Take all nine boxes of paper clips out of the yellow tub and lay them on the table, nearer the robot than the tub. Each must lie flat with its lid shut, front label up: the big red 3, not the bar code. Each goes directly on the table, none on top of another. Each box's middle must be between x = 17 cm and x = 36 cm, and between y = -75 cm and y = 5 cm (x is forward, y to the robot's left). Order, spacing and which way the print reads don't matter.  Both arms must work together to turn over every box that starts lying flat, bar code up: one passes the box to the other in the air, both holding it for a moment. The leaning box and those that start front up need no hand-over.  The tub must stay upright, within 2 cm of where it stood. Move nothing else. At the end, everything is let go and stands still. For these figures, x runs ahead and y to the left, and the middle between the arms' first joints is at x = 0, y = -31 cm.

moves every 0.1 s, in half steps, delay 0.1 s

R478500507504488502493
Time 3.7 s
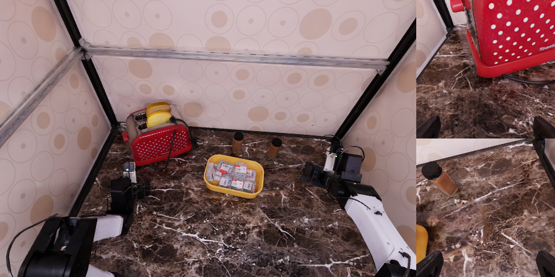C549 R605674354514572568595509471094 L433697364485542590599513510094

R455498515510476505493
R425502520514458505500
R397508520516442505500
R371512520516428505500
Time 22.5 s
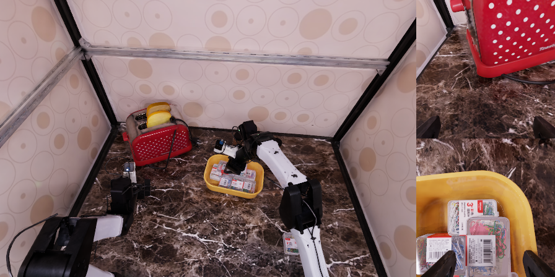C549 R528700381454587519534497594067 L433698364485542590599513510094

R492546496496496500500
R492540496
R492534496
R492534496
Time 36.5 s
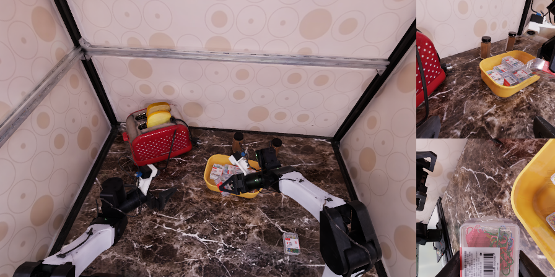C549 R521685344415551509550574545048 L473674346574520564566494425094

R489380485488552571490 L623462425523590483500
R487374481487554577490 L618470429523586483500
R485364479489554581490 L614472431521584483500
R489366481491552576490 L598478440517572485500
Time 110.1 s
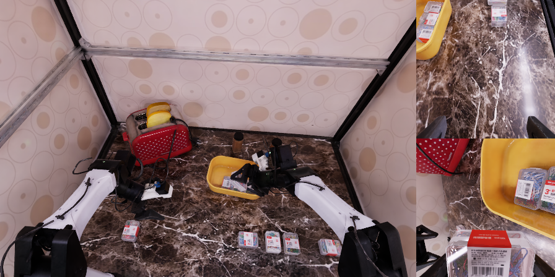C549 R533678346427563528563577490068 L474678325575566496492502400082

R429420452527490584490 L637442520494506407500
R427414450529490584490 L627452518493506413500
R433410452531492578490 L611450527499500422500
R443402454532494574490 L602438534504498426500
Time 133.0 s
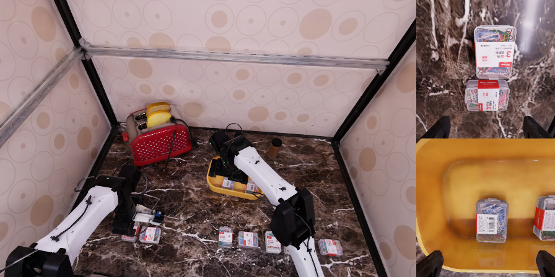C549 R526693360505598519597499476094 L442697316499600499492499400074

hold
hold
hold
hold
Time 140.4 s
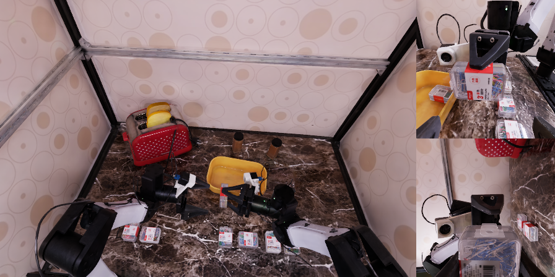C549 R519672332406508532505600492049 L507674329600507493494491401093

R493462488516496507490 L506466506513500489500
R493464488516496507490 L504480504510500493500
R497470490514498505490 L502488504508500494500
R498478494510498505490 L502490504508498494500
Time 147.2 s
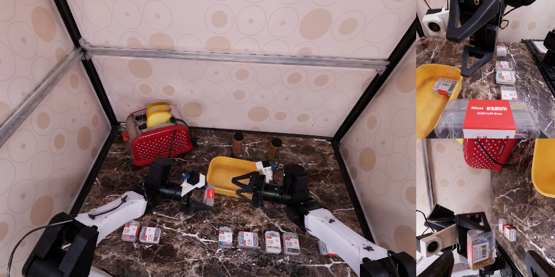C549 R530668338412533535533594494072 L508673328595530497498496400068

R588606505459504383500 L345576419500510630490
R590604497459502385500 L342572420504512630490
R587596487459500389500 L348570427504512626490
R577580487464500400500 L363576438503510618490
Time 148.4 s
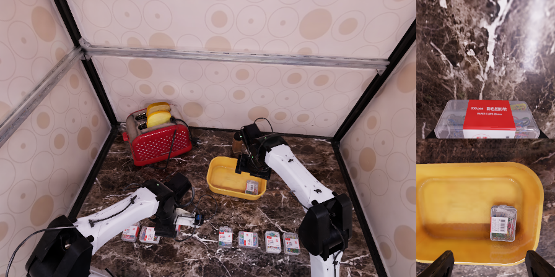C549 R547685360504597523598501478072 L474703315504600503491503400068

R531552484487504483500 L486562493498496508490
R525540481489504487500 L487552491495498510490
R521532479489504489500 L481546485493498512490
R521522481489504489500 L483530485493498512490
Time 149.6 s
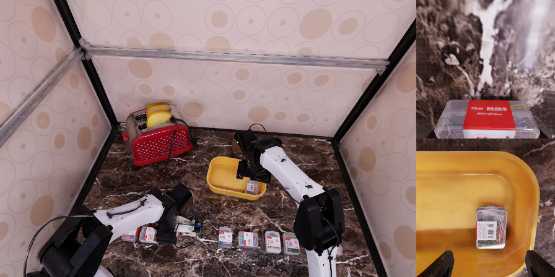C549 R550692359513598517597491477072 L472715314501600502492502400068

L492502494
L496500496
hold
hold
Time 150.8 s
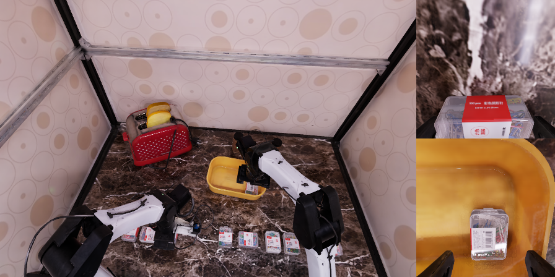C549 R551701358514598515597489477072 L470715312498600499493499400093

R501548522 L504444504500500500500
R497540518 L506422508
R495526514 L506434508
R495518512 L502440502
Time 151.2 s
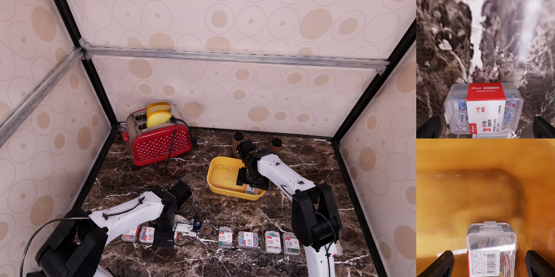C549 R552708360514598517596490475072 L471709313497600498493498400093

R493514510500498500500 L498448498500500500500
R494514508 L502444502
R494512508 L506444506504500496500
R492506508 L504450504504500496500
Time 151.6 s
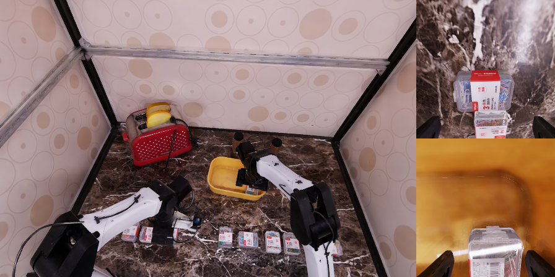C549 R551710360514598516596490475072 L471703313497600498493497400093

R491502510 L504458502
R493500510 L504468502
R489502511504498504500 L504476504504500496500
R483504513504498506500 L504480506506500496500
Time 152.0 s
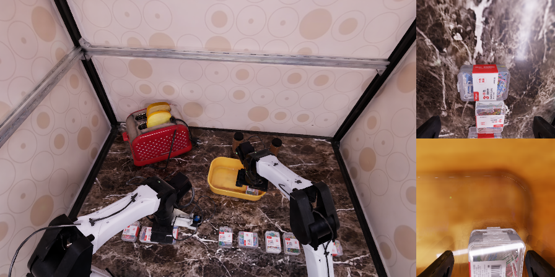C549 R551710360514598516596490475072 L471699312496600497493497400093

R481504513504498506500 L506480506506500494500
R479510513505498512500 L506482506506500494500
R477512511507498520500 L506482506506500494500
R479510509505498518500 L506486506504500496500
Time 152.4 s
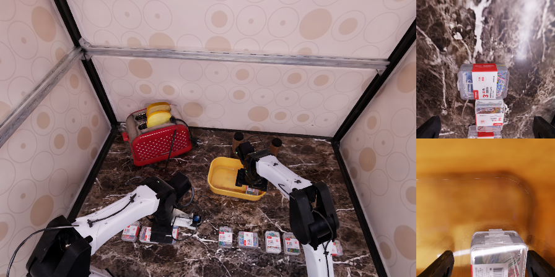C549 R551711361513598517597491475072 L470698312497600498493498400093

R482504505503498514500 L506490506
R484494507503498510500 L504496504
R486494505503498510500
R488494505504498508500
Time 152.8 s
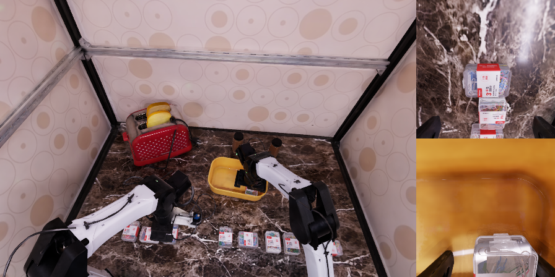C549 R550713361510598517597495476072 L471696313498600500493500400093

R488492503504498508500
R490492503502498506500
R492492504502498506500
R494492502
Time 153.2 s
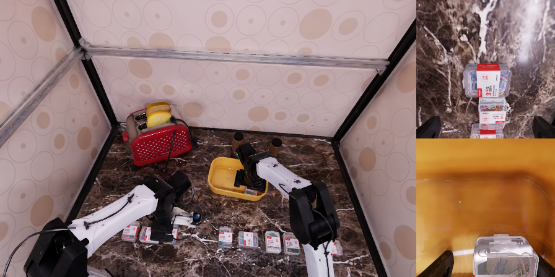C549 R549713361507598517597497476072 L471696313498600500493500400093

R496492502
R500492502
R500492502
R500492502
R500492502502498500460
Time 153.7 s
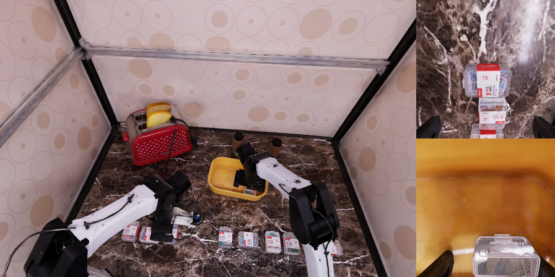C549 R548713361506598517597499476072 L471696313498600500493500400093

R500492502502498500460
R502494502502500498460
R502496500500500498460
R502498498500500498460
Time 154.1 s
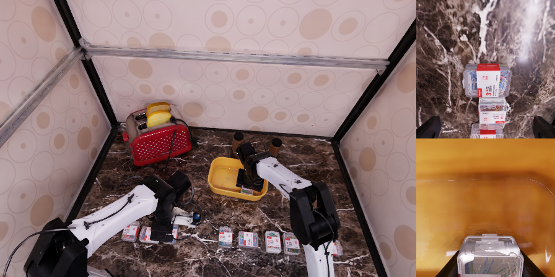C549 R548713362505598518597499476049 L471696313498600500493500400093

R502498500500500498460
R504486496498500498490
R506474492496500496490
R507458490
R504442494498500498490
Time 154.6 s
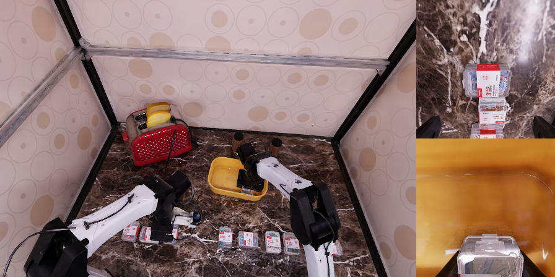C549 R548712360506599516597498476049 L471696313498600500493500400093

R498422502
R494412506502500504490
R480406507505498520490 L516492501497502484500
R468404502508496539490 L532482502494502470500
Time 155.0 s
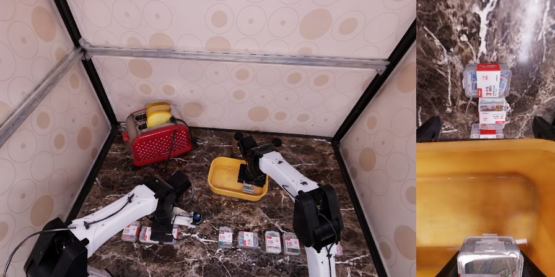C549 R548702361505598518597500476049 L471696313499600500493500400093

R454404493512492559490 L550464509493502447500
R446404491518490575490 L561446520494502432500
R439416480519488583490 L568424530499504416500
R427426478519486587490 L574410536504506406500
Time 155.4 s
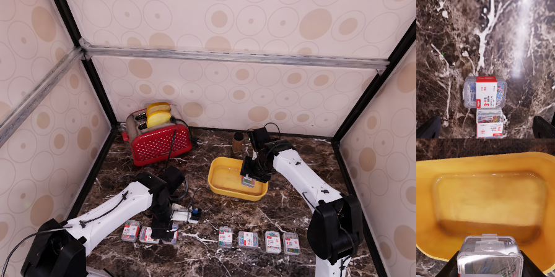C549 R545686359480595524594525479049 L476694314519598493496494400093

R416436471521484587490 L576404537506508402500
R410438465521482589490 L578400539508510400500
R410436459521484591490 L582396543514512399500
R414428461522484594490 L581394547518512397500
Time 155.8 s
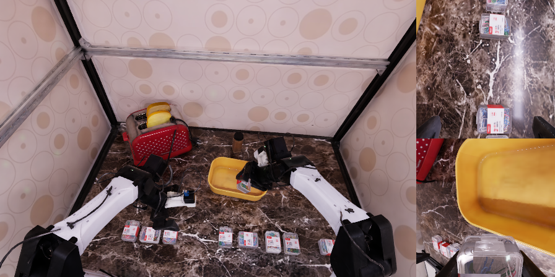C549 R537681349445579527579560486049 L484684319557582492496493400093

R418422463523486592490 L582406539514514397500
R422416463525488592490 L579424527508514400500
R426414466527490590490 L577444519504512408500
R428410464527490590490 L573450520503510412500
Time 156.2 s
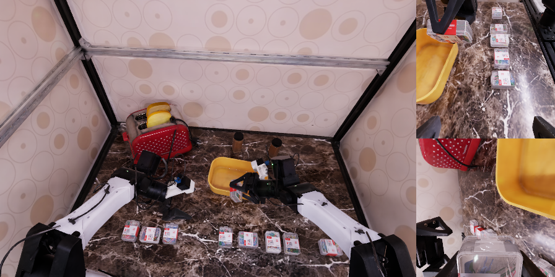C549 R529677340419550530550586490049 L495675325587549494493499400093

R430406468529490584490 L567446524507506420500
R436402470529490578490 L564440528511504424500
R450422473520492563490 L555448521504502438500
R457454475505490548490 L547460515495502448500
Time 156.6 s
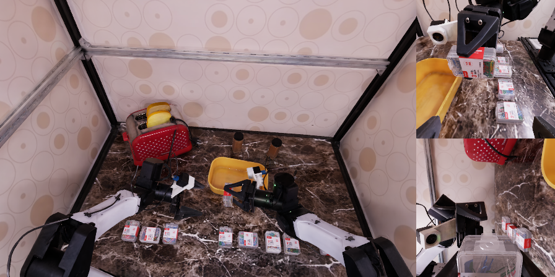C549 R521672334407519532519598497049 L503674328597522494495497400093

R473472482500492532490 L534462504497502458500
R482476493503494520490 L522460497500502468500
R490480497505494512490 L512456495508502474500
R490490497506494508490 L504454494513502481500
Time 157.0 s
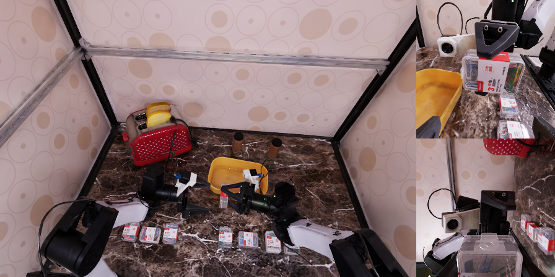C549 R518668332405505531504600497049 L507674330600507495495490401093

R490498497504494506490 L500464494515502487500
R490502497502496504490 L500480492510502493500
R492504498 L498490492508502494500
R494500498 L498492492508502496500
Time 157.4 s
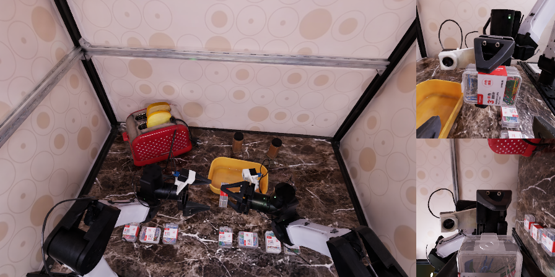C549 R517667332405503530502600497049 L508670331600502495495493400093

L500494494508502496500
L500494498506500498500
hold
hold
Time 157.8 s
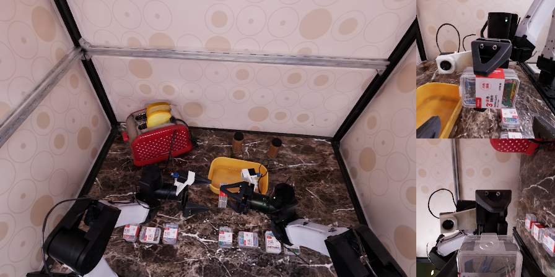C549 R517667331404502529501600498049 L508669330600501494494495400093

hold
L516496501
L532492502504500500500
L544490505
L545490515506496500500
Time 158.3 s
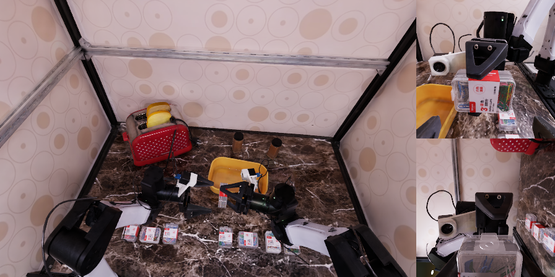C549 R517667331404502529501600498049 L510669328600501491491496400093

L541494520504494502500
L539500518500492502500
L537502512498492502500
L536504508498492502500
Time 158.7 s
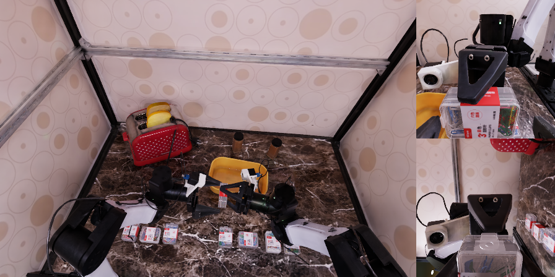C549 R517667331404502529501600498049 L517668327599501490490498401093

L525500512500492502500
L515496517500492502500
L507496520500492502500
L505496520500494500500
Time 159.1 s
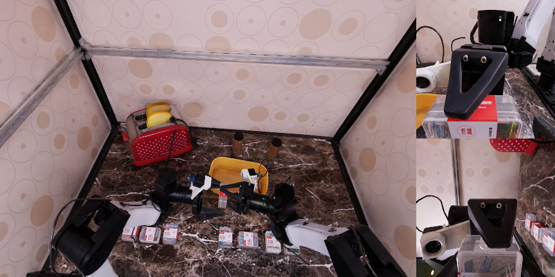C549 R517667331404502529501600498049 L520669326600502490491497400093

L505496518
L505494516
L505496514
L502498508
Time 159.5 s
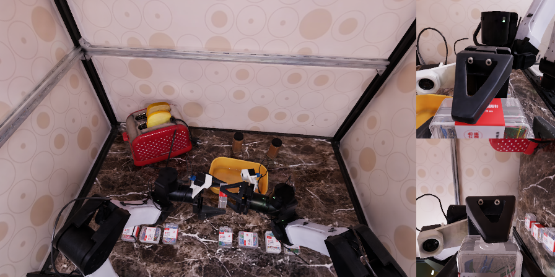C549 R517667331404502529502600498049 L520668327600502492492498400093

L502502506
L500504502
hold
hold
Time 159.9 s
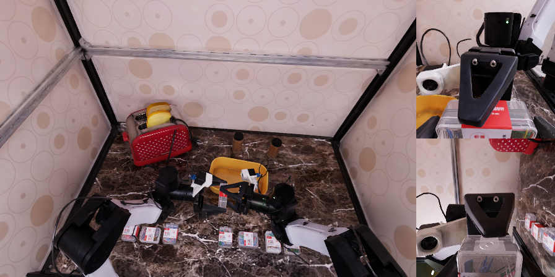C549 R517667331404502529502600498049 L521668328600502493493498400093

hold
hold
L500500500500500500460
L500500500500500500460
L500500500500500500460
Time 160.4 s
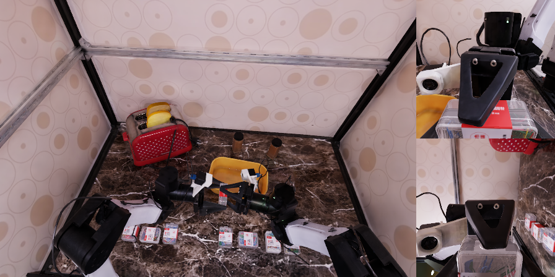C549 R517667331404502529502600498049 L521668328600502493493498400071

L500500500500500500460
L500500500500500500460
L500500500500500500460
hold
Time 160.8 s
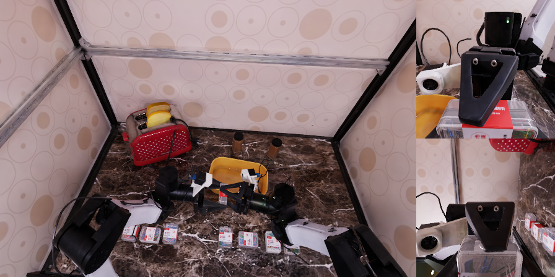C549 R517667331404502529502600498049 L521668328600502493493498400068

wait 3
R500498500502500500524
R500498500502500500524
R500498500502500500522
hold
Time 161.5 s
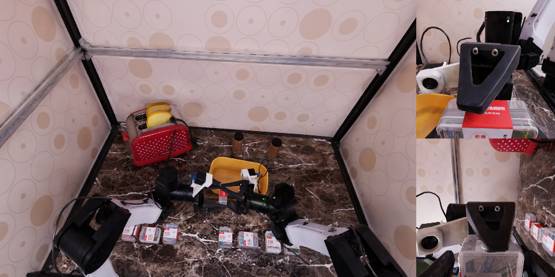C549 R517667331404502529502600498071 L521669328600502493493497400068

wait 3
R510498493500498500500
R523498487500496500500
R537510480494494500500 L482510497494502504490
R550522473486492497500 L464522496485502509490
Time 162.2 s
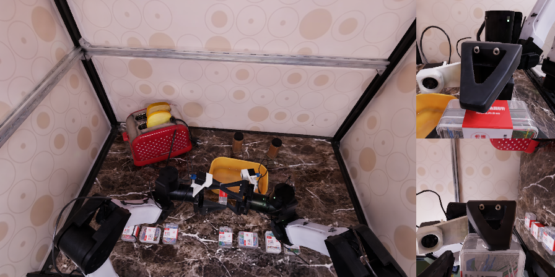C549 R517668331404502528502600498072 L521669328600502493493497400068

R548522475493484488500 L454530491487500523490
R537516476501476478500 L447532483492498536490
R525516487514466463500 L442534462501502556490
R520516497523462453500 L439542454506502572490
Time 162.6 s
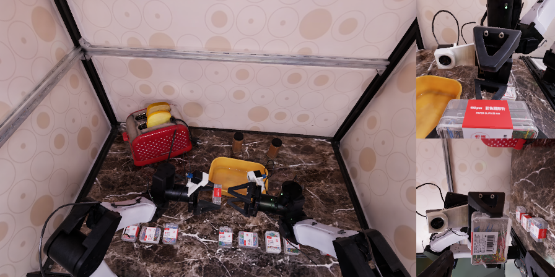C549 R524670330403509522509600498072 L515672329599513496497491400068

R520530497523460445500 L427562448505504590490
R527550488520458437500 L410584434502504606490
R533566480518452429500 L398590424499508614490
R537578478519446419500 L391582415499510616490
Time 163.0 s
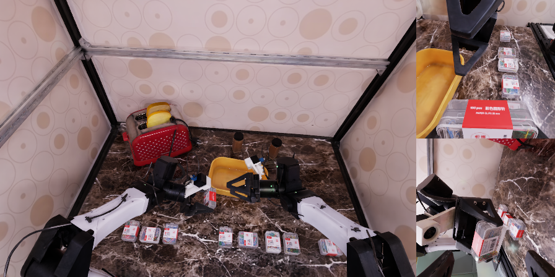C549 R525668336404527512529594520072 L508677327589546499501497400068

R545580477521440411500 L401574422501512612490
R552574471526434407500 L408570436504510604490
R554568471528430407500 L417568453506506601490
R552562467527430409500 L422568465506504599490
